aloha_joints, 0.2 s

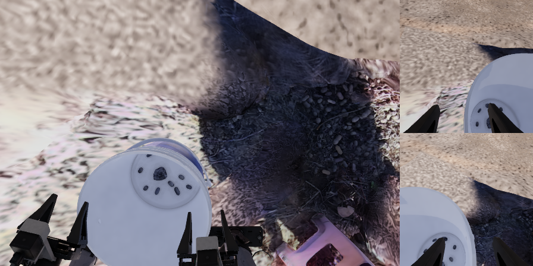R joints 52 65 102 -76 42 26, 226 -120 424, 88 5 -47, 7 -100 3, 60. L joints -24 60 97 -65 -7 -5, 252 146 422, 85 -23 -47, -25 -97 2, 60. Camera 428 -104 948, -7 -1 -100, 0 -100 1
[-0.421, 1.045, 1.697, -1.133, -0.127, -0.091, 0.65, 0.907, 1.129, 1.787, -1.325, 0.738, 0.461, 0.65]

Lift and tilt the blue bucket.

[-0.420, 1.045, 1.690, -1.132, -0.124, -0.088, 0.65, 0.908, 1.129, 1.786, -1.328, 0.738, 0.463, 0.65]
